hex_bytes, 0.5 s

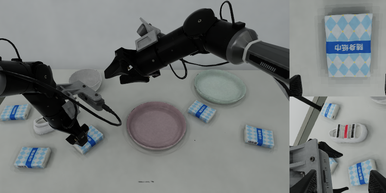R -65 317 393, -81 58 12, 56 69 45, 52. L -192 459 329, 10 99 14, 76 2 -64, 80. Camera 527, 0 70 71, 100 0 0

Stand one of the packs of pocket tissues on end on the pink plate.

7FA76A7B084E7FA7DB7497FF80180080480080B280
